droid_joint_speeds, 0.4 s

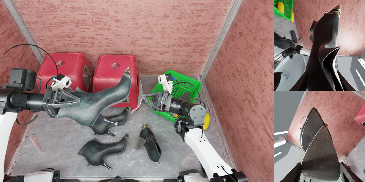R joints 12 65 44 63 -66 100, 231 -98 418, 12 96 25, 52 16 -84, 65. L joints -3 73 100 -86 81 -26, 181 126 446, 4 -99 -15, -7 -15 99, 49. Camera -121 -69 891, 63 -1 -78, 0 -100 1

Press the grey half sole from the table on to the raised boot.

[-0.01, -0.02, 0.02, 0.05, -0.01, 0.03, 0.36, 0.02, 0.04, 0.04, -0.10, 0.00, 0.09, 0.94]
